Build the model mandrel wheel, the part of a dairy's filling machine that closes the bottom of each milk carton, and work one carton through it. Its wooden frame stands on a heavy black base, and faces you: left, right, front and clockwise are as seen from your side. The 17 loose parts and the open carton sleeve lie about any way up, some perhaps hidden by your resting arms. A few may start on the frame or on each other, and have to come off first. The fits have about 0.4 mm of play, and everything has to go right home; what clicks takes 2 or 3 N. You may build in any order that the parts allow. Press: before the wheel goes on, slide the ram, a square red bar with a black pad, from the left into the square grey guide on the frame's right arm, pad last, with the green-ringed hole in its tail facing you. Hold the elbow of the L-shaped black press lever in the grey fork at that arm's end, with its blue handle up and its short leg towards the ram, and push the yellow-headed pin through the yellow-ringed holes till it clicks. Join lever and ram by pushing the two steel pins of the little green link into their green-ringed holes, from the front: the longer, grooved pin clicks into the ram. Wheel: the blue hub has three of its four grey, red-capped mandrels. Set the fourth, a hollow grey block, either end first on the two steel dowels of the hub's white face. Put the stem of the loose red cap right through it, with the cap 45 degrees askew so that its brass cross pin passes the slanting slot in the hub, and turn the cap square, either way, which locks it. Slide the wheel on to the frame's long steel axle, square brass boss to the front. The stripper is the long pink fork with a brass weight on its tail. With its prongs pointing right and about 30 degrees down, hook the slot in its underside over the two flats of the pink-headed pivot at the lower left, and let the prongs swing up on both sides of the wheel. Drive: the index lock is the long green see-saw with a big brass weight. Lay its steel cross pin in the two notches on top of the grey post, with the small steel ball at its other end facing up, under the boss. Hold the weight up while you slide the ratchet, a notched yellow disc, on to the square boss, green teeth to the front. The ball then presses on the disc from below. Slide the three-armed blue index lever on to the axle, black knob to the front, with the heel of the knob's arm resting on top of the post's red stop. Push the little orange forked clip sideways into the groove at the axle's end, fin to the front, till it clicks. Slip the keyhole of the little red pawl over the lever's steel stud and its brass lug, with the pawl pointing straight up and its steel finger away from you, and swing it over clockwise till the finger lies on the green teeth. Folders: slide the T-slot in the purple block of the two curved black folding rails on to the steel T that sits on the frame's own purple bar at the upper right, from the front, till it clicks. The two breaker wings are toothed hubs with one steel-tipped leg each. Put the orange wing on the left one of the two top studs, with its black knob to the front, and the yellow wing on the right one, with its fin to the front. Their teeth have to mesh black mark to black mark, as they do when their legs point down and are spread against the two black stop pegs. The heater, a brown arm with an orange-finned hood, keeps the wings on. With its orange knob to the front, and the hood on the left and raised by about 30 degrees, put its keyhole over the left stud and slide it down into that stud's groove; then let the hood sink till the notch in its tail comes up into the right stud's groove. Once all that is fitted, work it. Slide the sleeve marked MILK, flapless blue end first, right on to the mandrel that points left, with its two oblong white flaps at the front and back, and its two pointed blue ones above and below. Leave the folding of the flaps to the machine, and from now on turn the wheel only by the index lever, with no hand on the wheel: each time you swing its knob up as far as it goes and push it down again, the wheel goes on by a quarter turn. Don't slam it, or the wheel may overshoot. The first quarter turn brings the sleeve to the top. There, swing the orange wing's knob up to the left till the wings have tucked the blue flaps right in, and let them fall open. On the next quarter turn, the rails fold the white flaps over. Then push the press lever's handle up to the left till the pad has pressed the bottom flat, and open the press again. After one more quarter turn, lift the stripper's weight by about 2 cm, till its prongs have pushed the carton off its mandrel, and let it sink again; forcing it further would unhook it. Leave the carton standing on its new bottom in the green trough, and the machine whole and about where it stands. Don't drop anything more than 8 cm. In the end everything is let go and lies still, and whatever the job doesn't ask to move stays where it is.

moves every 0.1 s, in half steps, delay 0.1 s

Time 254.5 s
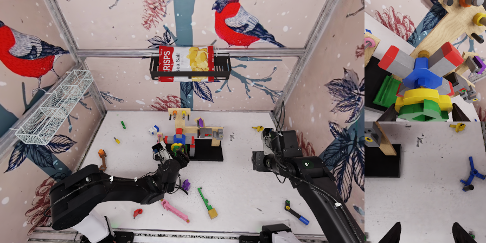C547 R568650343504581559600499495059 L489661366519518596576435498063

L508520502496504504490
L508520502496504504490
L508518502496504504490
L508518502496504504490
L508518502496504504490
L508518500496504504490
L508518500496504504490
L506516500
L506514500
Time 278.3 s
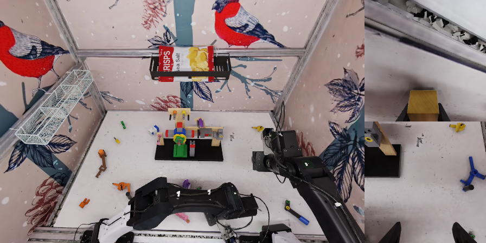C547 R568650343504581559600499495059 L521697309488596524408498461030

L509386489525478475490
L507372514538462456490
L508352540549452437490
L495346566556440425490
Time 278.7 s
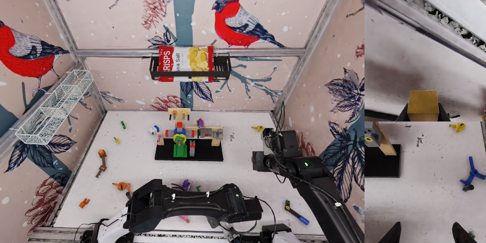C547 R568650343504581559600499495059 L522689308492594532412509452030

L492350581560434417490
L486358583557430411490
L482360581555430407490
L472358578553432401490
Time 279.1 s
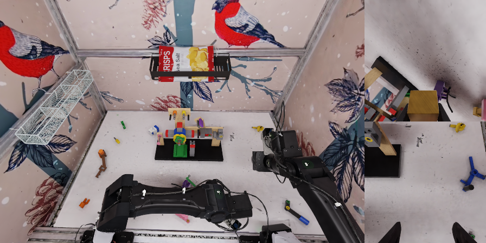C547 R568650343504581559600499495059 L517673317506583555436546438030

L466350576553432395490
L464352574550432391490
L466352572548432389490
L492364585544430390490
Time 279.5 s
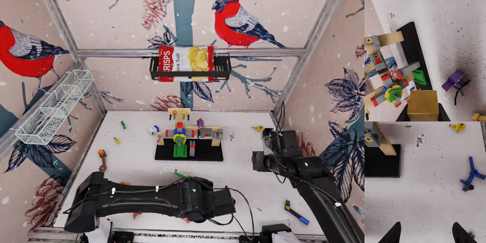C547 R568650343504581559600499495059 L510660326515565574478576438030

L515374599542428390490
L538386620542426388490
L553394635542426390490
L556402641542428390490
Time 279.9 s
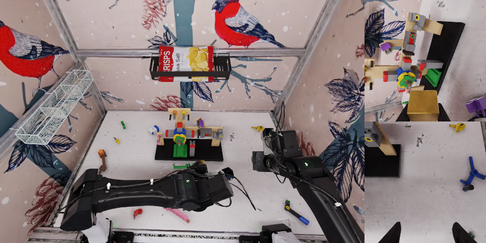C547 R568650343504581559600499495059 L511651340510546588529583453030

L546404642544432392490
L527410629541442406490
L514416617540452420490
L505422586531466440490
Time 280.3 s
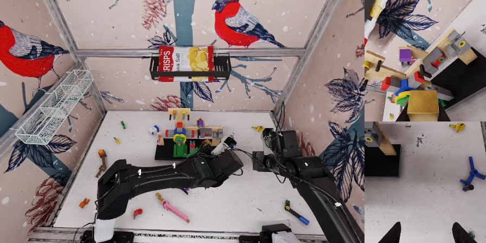C547 R568650343504581559600499495059 L518649363496532595568570479030

L501428558526476457490
L501430528520486467490
L503430512518490471490
L504434504517492475490
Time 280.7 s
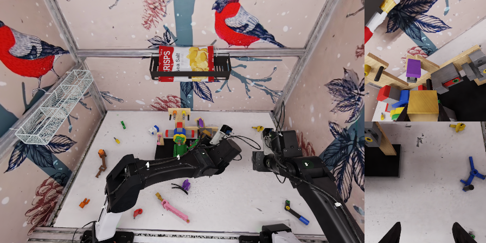C547 R568650343504581559600499495059 L518648373490528596577563490030

L502436502517492477490
L502438502517492477490
L500440502517492477490
L500440502517492477490
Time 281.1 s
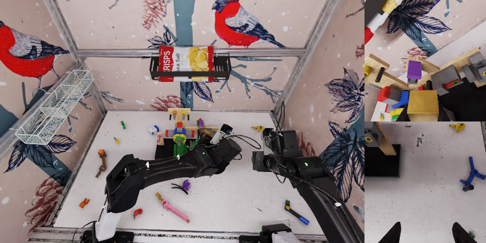C547 R568650343504581559600499495059 L518647373491527596578562490030

L500442502515492479490
L498444502515492479490
L498444500515492481490
L498444500515492481490
L498444500515492481490
L498444500515492481490
L500444500515492481490
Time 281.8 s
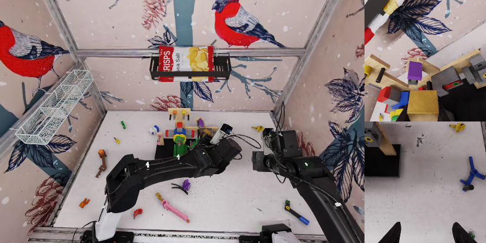C547 R568650343504581559600499495059 L519647373491526596579561491030

L500448500513494481490
L502450500511494481490
L502452500511496483490
L502452500511496483490
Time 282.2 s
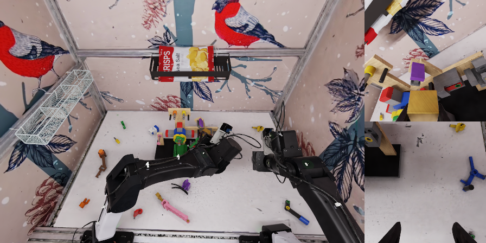C547 R568650343504581559600499495059 L518645373490525596579560493030

L500456498509496485490
L500458498509496485490
L500458498509496485490
L500458498509496485490
L500458498509496485490
L500458498509496485490
L502460498509496485490
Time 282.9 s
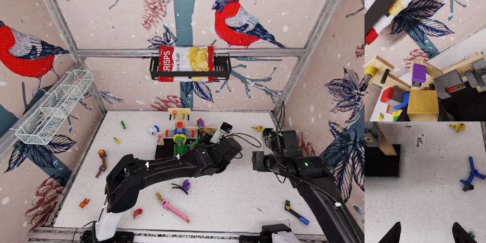C547 R568650343504581559600499495059 L518645373489524596580560494030

L502464498507498488490
L500474498505498490490
L500482496504500494490
L500482496504500494490
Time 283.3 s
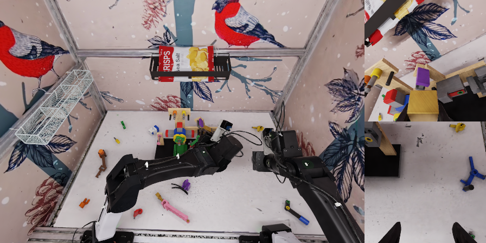C547 R568650343504581559600499495059 L519642374489522597582557497030

L500484496502500494490
L500486496
L500486496
L500486496
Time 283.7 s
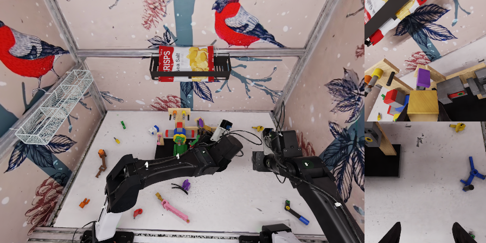C547 R568650343504581559600499495059 L519641374489522597583556497030

L500488496
L500490496
L498492496
L498492496
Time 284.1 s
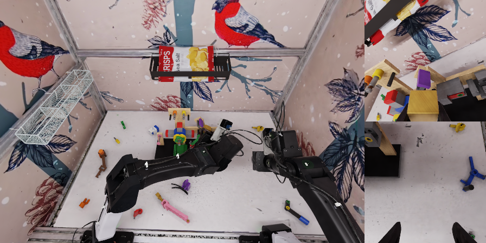C547 R568650343504581559600499495059 L519641374489521597583555497030

L498492496
L500492496
L498492496
L498492496
L498492496
L498492496
L498492496
L498492498
L498492498
L498492498
L498492498
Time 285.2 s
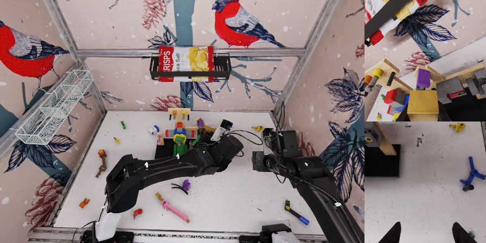C547 R568650343504581559600499495059 L519641373489522597583556497030

L498492498
L498492500
L498492500
L498490500
L498490500
L498490500
L498490500
L498490500
L498490500
L498492500
L498494500
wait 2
